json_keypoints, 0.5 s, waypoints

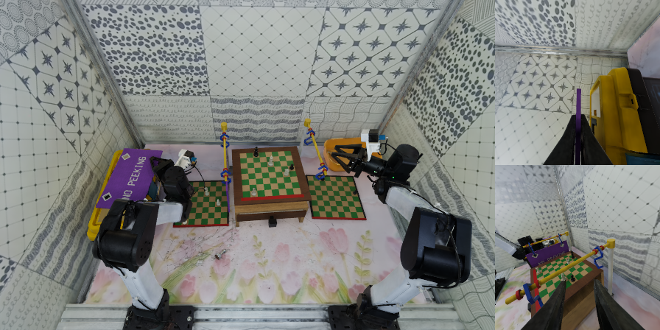R 433 -250 293, 49 87 0, 86 -49 -18, 37. L 448 371 226, 70 72 3, 5 0 -100, 5. Camera -99 49 879, 63 -1 -78, 0 -100 1
{"right": {"points": [373.5, -354.2, 292.8, 408.2, -235.9, 298.3, 457.2, -263.7, 288.1]}, "left": {"points": [364.8, 284.8, 221.7, 449.1, 370.7, 213.5, 447.9, 370.7, 238.1]}}

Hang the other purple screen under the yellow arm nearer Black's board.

{"right": {"points": [251.3, -318.1, 381.2, 288.9, -200.7, 386.6, 326.3, -225.3, 349.8]}, "left": {"points": [243.2, 259.7, 266.4, 360.9, 270.9, 289.3, 355.4, 271.5, 308.5]}}
